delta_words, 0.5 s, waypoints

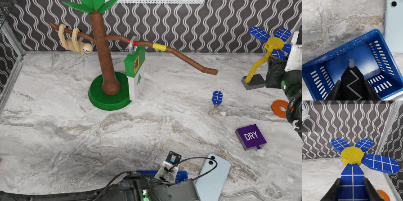R 346 440 439, 10 26 96, 100 0 -10, 36. L 30 637 145, 18 91 39, 90 1 -44, 36. Camera 714, 1 82 57, 100 -1 0

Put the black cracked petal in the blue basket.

R right 32 down 53 away 84 tipaway 1 cw 15 close 36 L right 0 close 36
